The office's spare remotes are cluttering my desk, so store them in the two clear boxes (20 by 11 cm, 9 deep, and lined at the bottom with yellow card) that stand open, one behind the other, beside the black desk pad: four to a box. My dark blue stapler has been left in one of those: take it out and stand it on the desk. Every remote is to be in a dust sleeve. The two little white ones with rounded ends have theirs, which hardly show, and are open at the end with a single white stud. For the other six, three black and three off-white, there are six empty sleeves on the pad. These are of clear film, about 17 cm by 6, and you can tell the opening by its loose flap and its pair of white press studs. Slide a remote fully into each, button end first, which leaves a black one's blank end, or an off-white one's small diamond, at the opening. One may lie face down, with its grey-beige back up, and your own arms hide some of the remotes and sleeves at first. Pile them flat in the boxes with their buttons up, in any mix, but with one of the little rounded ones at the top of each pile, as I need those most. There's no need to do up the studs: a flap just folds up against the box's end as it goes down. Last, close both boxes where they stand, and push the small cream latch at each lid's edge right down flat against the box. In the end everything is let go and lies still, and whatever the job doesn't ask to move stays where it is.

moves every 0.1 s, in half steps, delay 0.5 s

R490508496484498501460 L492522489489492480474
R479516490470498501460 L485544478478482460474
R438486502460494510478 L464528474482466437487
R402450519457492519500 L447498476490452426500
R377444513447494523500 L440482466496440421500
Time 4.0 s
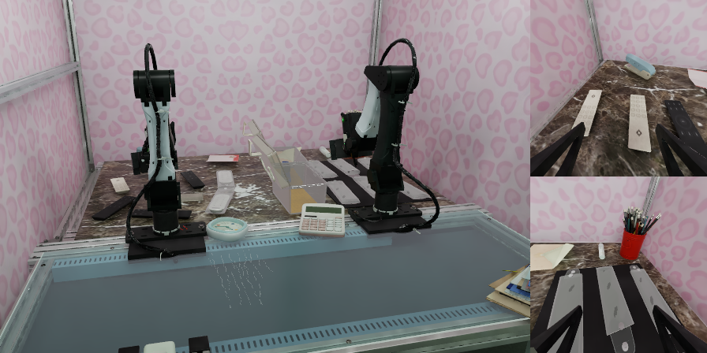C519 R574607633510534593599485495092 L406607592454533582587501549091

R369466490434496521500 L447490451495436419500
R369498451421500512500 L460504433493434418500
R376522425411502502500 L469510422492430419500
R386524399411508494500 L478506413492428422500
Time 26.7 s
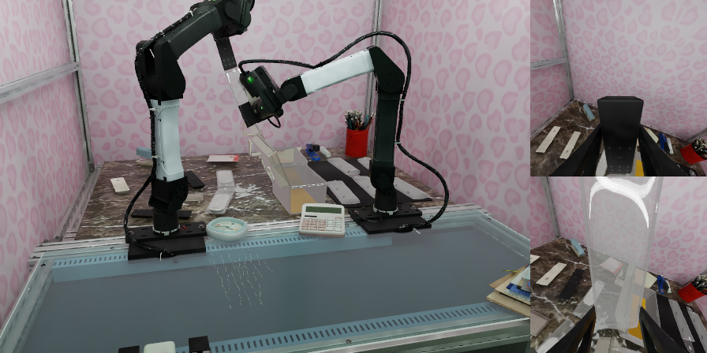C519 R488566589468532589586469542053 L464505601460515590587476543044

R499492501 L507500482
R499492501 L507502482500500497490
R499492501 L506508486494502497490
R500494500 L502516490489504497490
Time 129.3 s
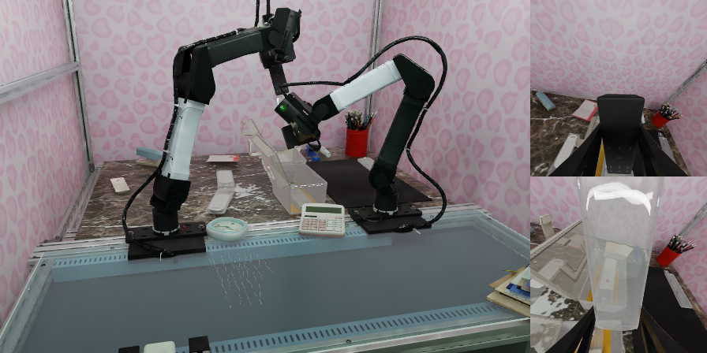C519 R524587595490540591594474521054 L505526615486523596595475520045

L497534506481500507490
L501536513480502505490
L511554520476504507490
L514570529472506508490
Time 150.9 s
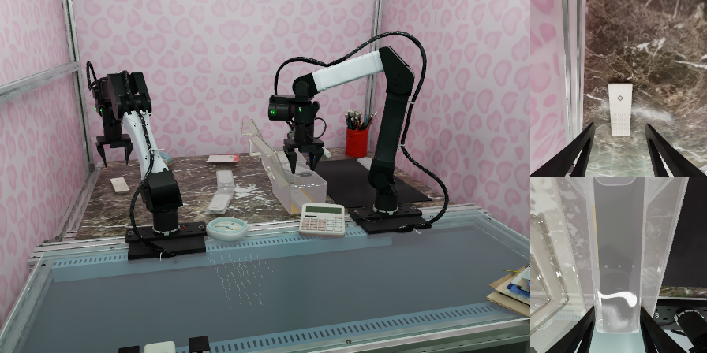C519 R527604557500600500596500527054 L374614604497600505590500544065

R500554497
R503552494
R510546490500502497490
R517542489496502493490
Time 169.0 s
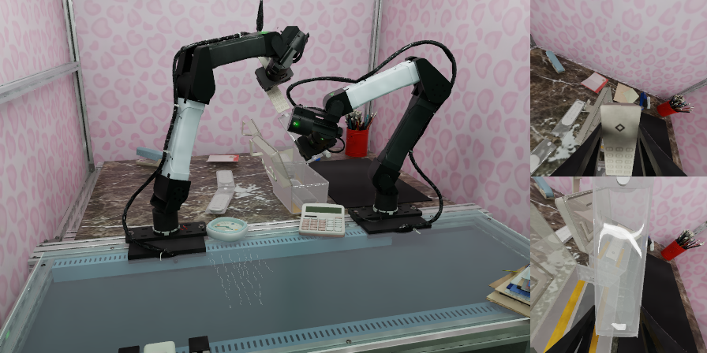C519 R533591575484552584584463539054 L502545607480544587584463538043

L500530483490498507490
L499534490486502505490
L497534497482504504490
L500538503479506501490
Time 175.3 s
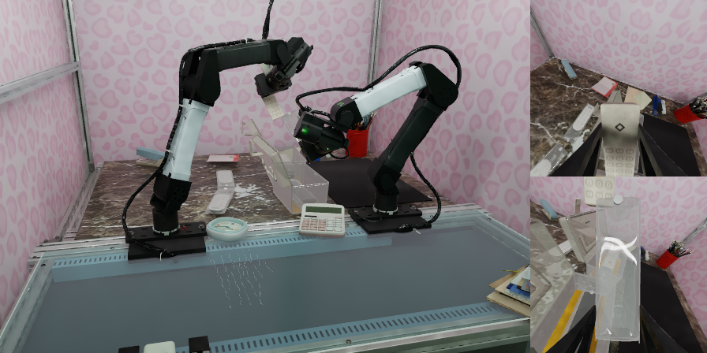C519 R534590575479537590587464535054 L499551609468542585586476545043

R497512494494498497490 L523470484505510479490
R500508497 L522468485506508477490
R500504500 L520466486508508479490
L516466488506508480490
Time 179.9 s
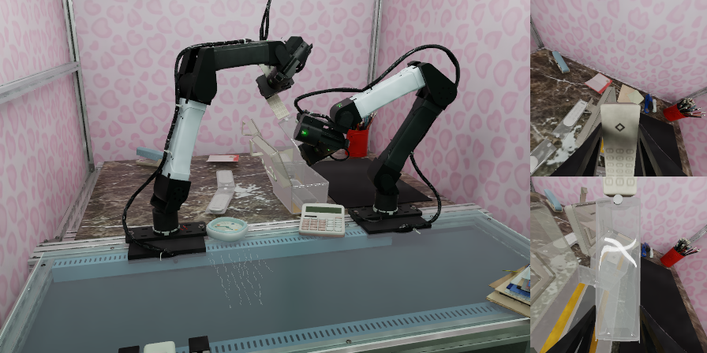C519 R534593574477542588584463539054 L501551608474543586584466543043

L500504497
hold
hold
hold
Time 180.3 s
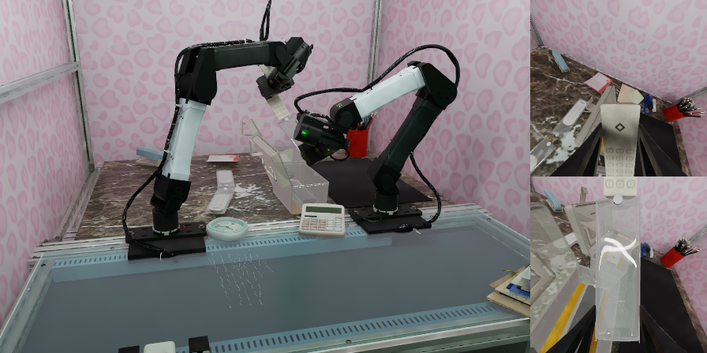C519 R534593574477542588584463539054 L502552607474544586584465543043

hold
hold
hold
hold
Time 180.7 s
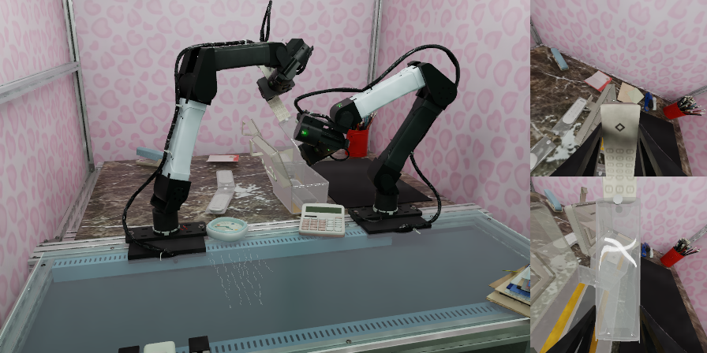C519 R534593574477542588584463539054 L502553607475545586584465543043

hold
hold
hold
hold
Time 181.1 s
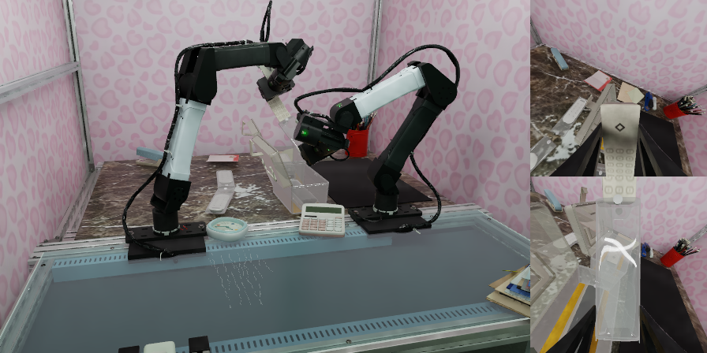C519 R534593574477542588584463539054 L502553607475545586584466543043

hold
L500498497
L500500497
L503502494
L504504490
L505502487
L506500486500502503490
L506500486
L506498483
L506498483
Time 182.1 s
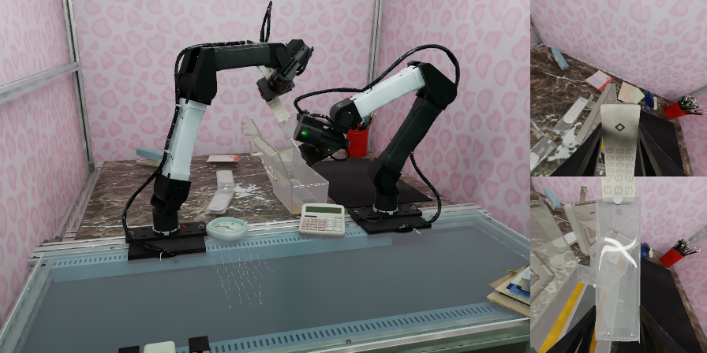C519 R534593574478542588584462539054 L502554607474545586583466543043

L507498482
L507500482496502498490
L509502483496504498490
L509506486492506497490
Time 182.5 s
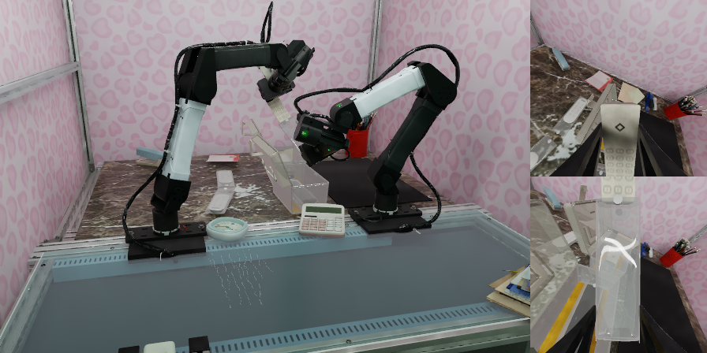C519 R534593574478542588584462539054 L502553606474544586583466543043

L510510490487508495490
L511514495485510495490
L511516497480512494490
L514520500479514492490
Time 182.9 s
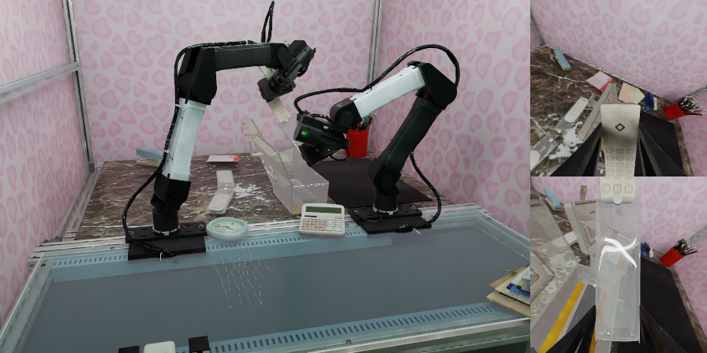C519 R534593574478542588584463540054 L502553605473544586583465544043

L517522500477514494490
L518526502477514494490
R504500499 L521528502477514494490
R506502500 L521530502479514495490
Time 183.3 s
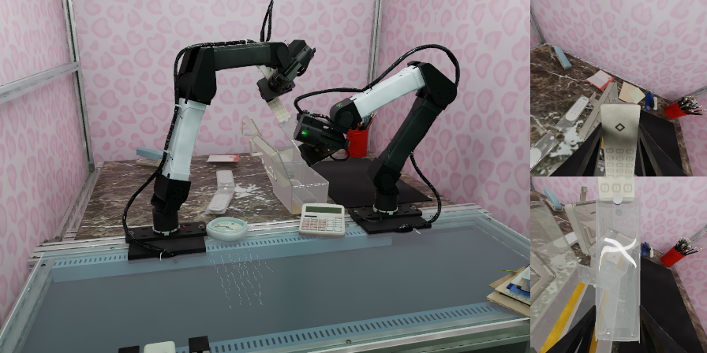C519 R534593574477542588584464540054 L502553605474546585583465544043

R506502500 L523532503479514495490
R506502500 L524534502479514495490
R503502500 L524536502480512497490
L524532499483510497490
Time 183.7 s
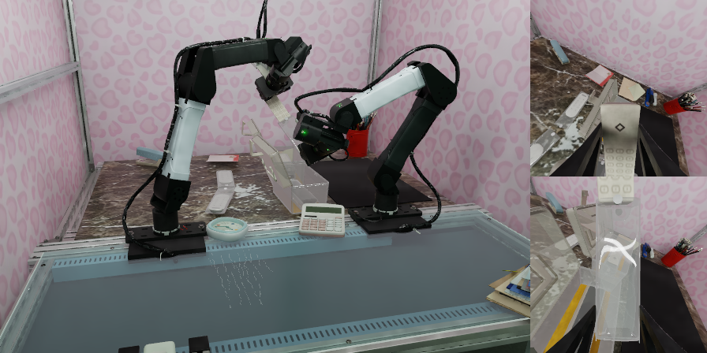C519 R533592574476542588585465539054 L501554606478552583582464544043

L521530499486510500490
L520528498487508501490
L520526498489508500490
L520524498489508500490
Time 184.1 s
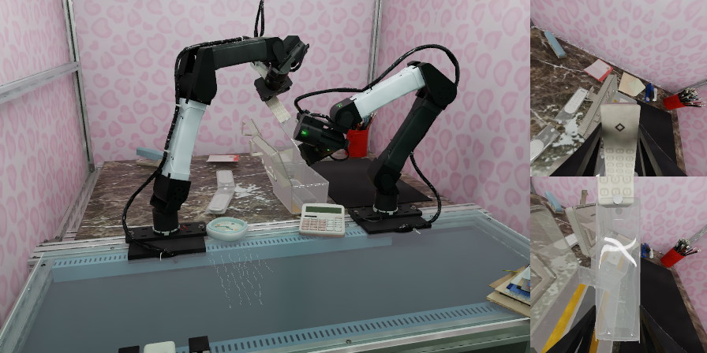C519 R534593574477542588584463539054 L502556606482557580582464544043

L518524499490508501490
L518524499490508501490
L516520499490506501490
L513516499493506501490
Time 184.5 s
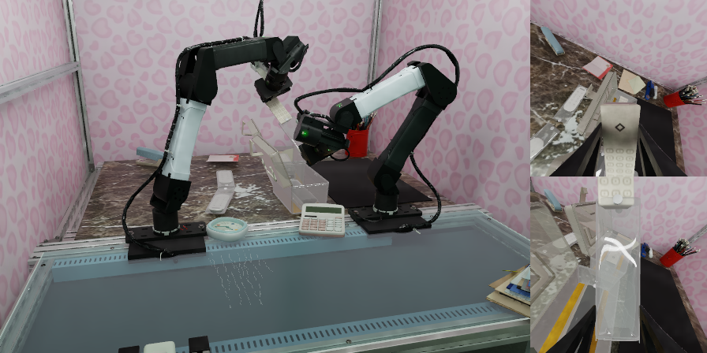C519 R534593574477542588584463539054 L502557607483559579582464544043

L510514499494504500490
L506510497
L504506499
L503504497
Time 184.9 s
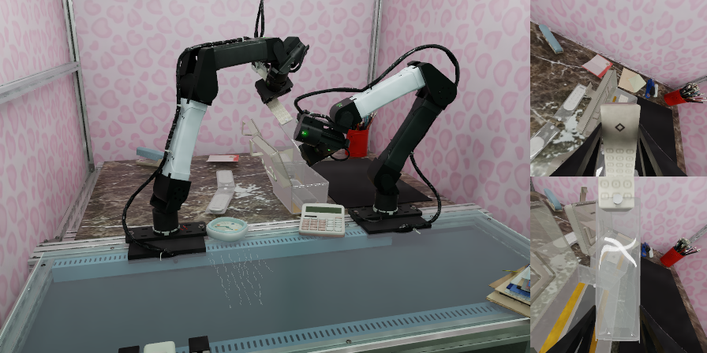C519 R534593574477542588584463540054 L503558607484560578583465543043

hold
hold
hold
L506506494
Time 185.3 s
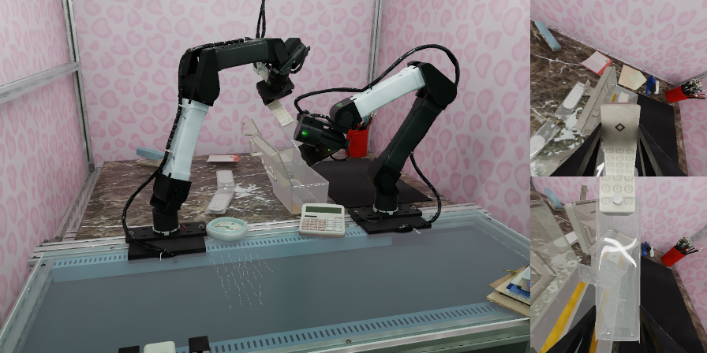C519 R534593574477543587584464540054 L504559606486562577584466543043

L513510490500500497490
L522520482502498496490
L530530474
L539538463503498497490
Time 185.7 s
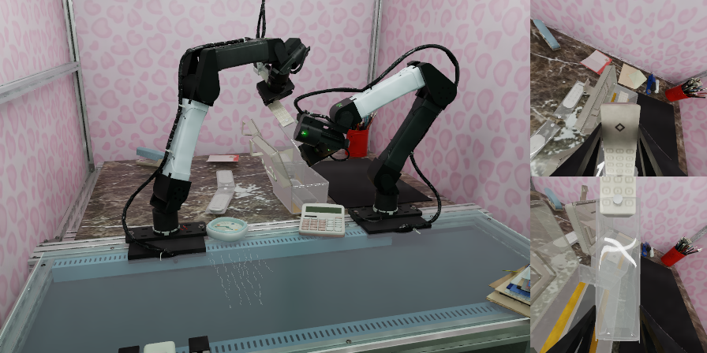C519 R534593574477543587584463540054 L504560606486563577584466543043

R499494501 L545544454
R499492501 L545546454499502499490
R499492501 L546550453493508501490
R497492503 L540546458490510501490
R497492503 L538542464489510500490
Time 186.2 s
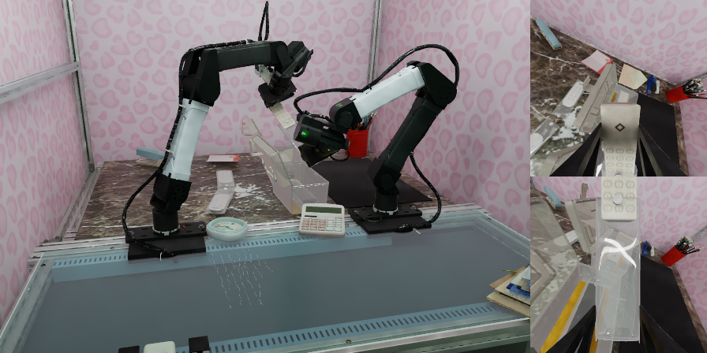C519 R534594573478544587584463540054 L506562605484561578583466544043

R497492503 L530534471489510500490
R500494503 L520524481493506501490
R501496501 L506514492496502498517
L504512493496502498517
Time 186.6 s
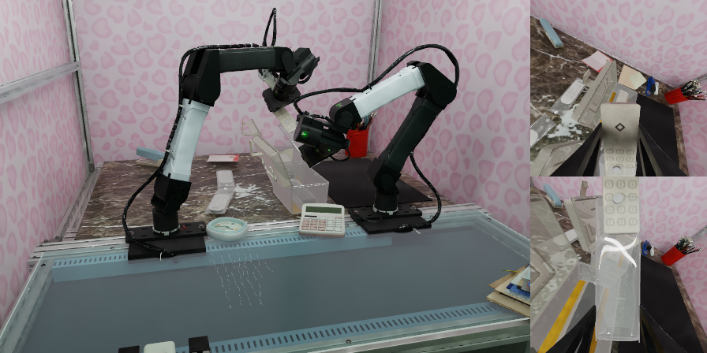C519 R534594573478544587584463540054 L509564601482558580582465544043

L503512494497502500515
R503506497 L494496506
R503506497 L493496507
R501506499 L493494507
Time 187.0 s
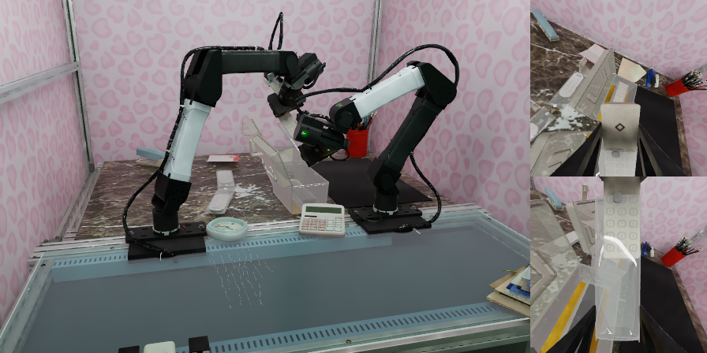C519 R534593574477543587584463540054 L512567598485560578584466542044

R501506499 L482484498501496504500
R500506497 L473472490497498508500
R500506497 L458448482493502513500
R501506499 L448424478488508514500
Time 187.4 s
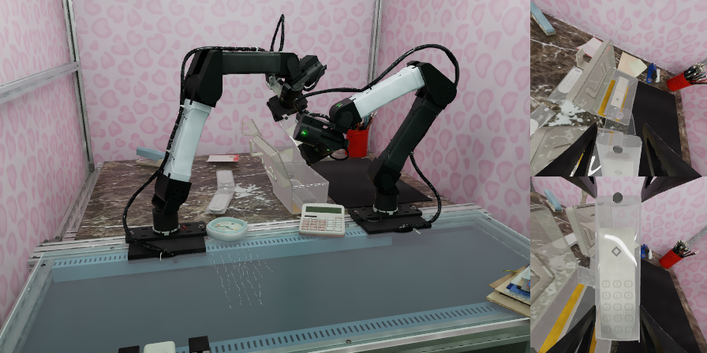C519 R534592574478541588584462539054 L514570597487563576585467541059

R506506500 L416438467474522522500
R506508500 L388460455458536529500
R505532482470500492490 L361492442448542530512
R502554465441502490490 L350516430441546528512
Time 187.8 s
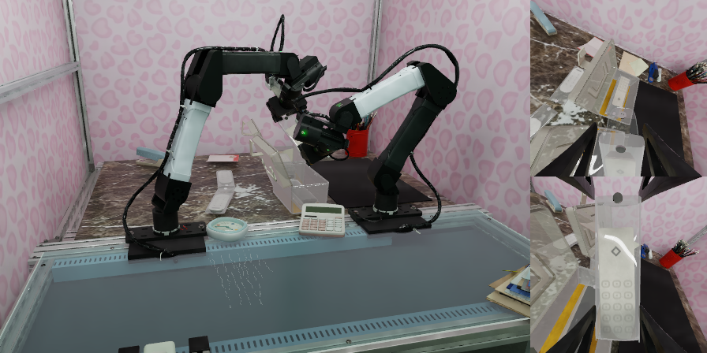C519 R533592574477541588584463539054 L513569595487565575585469542059

R494556442412512492490 L366544415437550524507
R490552421395518495490 L385558408436554517500
R494540404387528495490 L407570406440554507500
R505532393384534492490 L420576405445552497500
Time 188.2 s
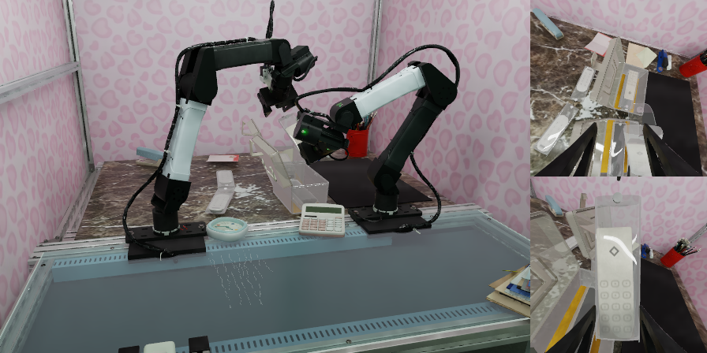C519 R533592574477542588586466539054 L501566590488577563593486535065

R503518411408528491490 L441586418455546488500
R500508431432520493490 L456594434462542481500
R505510451456510492490 L475610463476532481500
R509512463472504491490 L488620487486524483500
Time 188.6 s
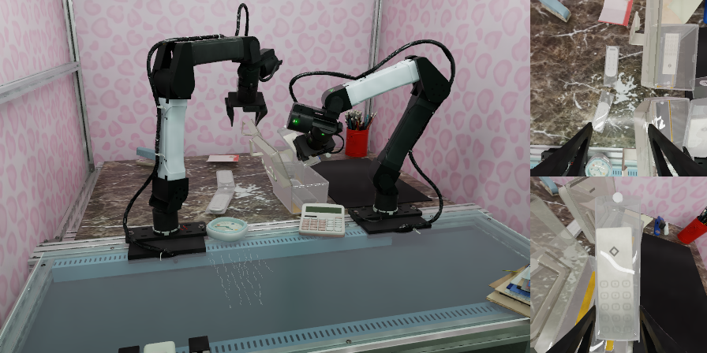C519 R529594567482573566590486540054 L479577576489594533598506517071

R511516471480498491490 L490604493492514489500
R508514476483496491490 L489582494493508496500
R505512479486496491490 L494542506
R505512482487496493490 L497514514
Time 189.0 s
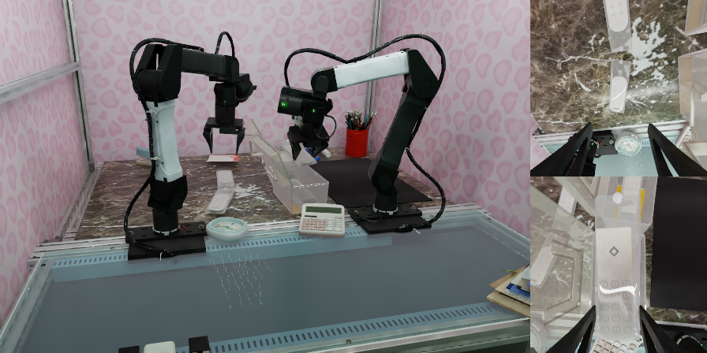C519 R527593560488591540596500529054 L468597561496600505600504498071

R503510486492496494490 L498496518507500499500
R503506489494496497490 L497492517508500500500
R502504493 L494492514507500502500
R502502496 L493492513
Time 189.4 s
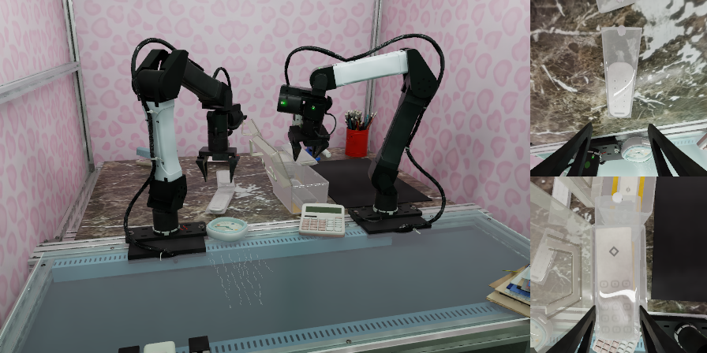C519 R528594558490593536596500528054 L466613556499600494600501493071

L493492510
L494492508
L496492507
L497492506
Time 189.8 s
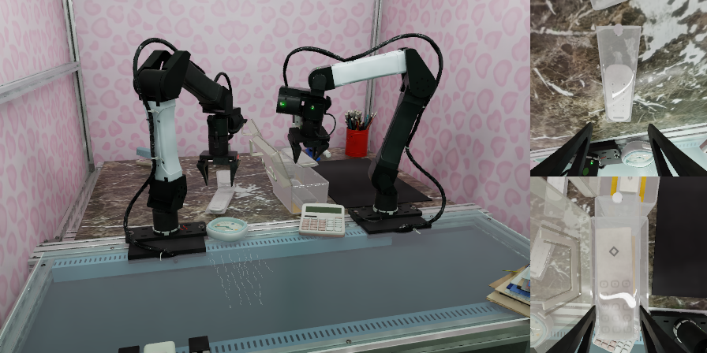C519 R528595556490594533596500528054 L466614557500600496600500492071

L497492506
L500492506
L501494504
L503496503
